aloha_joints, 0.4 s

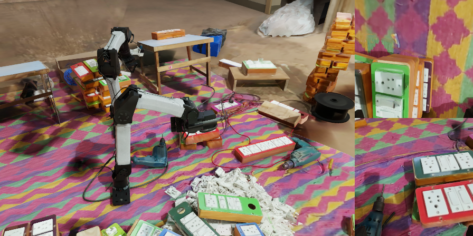R joints 2 95 75 -63 -61 -82, 309 -72 209, 3 88 -47, 100 -4 -1, 94. L joints 73 77 90 -82 0 49, 81 490 273, 10 34 -93, 41 -87 -28, 94. Camera 82 -1110 906, 15 83 -54, 98 -18 0
[1.271, 1.342, 1.571, -1.435, -0.002, 0.859, 0.99, 0.028, 1.665, 1.309, -1.099, -1.071, -1.434, 0.99]

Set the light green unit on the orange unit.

done
